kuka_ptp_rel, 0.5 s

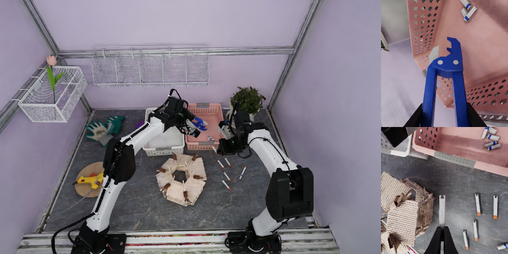R joints 7 91 75 -58 -27 -5, 326 -185 146, 19 49 -85, 31 -86 -42, 6. L joints -33 139 126 -28 9 111, 539 -69 129, 55 -54 -64, -29 59 -75, 48. Camera -136 -53 874, 64 -1 -77, -2 -100 0

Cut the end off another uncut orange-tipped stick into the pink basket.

R: PTP_REL {A1 -4.42, A2 -10.88, A3 -14.52, A4 4.64, A5 1.94, A6 -9.39}
R: GRIP(0.0)
L: PTP_REL {A1 0.06, A2 -0.14, A3 -0.21, A4 0.16, A5 -0.05, A6 0.03}
L: GRIP(46.7)
